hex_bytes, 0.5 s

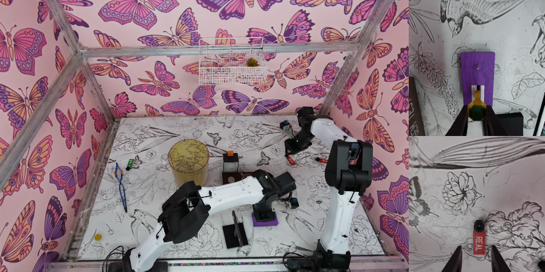R 378 831 590, -9 98 18, 90 0 43, 32. L 200 814 298, 18 98 3, 4 2 -100, 21. Camera 887, -1 77 64, 100 2 0

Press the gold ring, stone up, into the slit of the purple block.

8057FE800805808800A7D7E780088083F82B812E1A
